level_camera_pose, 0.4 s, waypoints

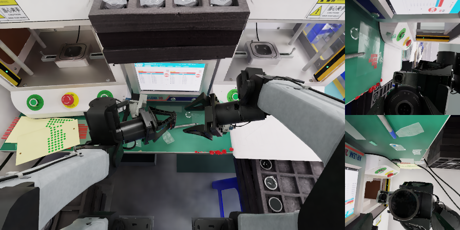R 46 408 227, -86 49 11, -8 8 -99, 69. L -5 417 230, 89 21 41, 20 -98 8, 45. Camera 548, 0 86 51, 100 0 0
R512602307414549511492508401069 L499604308589521541520402508045

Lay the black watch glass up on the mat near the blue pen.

R511600307413548511493510401068 L498603308588521543520402507039
